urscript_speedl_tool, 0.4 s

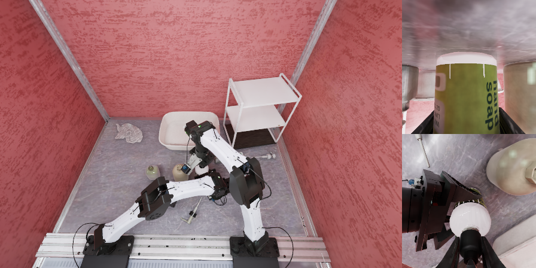R 0 747 429, -2 100 -1, -72 0 70, 26. L 2 831 426, -33 53 78, -92 1 -40, 65. Camera 898, 0 77 64, 100 0 0

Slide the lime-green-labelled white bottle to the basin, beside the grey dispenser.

speedl(in_tool([0.002, -0.004, 0.021, 0.01, 0.00, -0.16]), a=5) # right
rq_move(212) # right
speedl(in_tool([0.000, 0.000, 0.000, 0.00, 0.00, 0.00]), a=5) # left
rq_move(187) # left
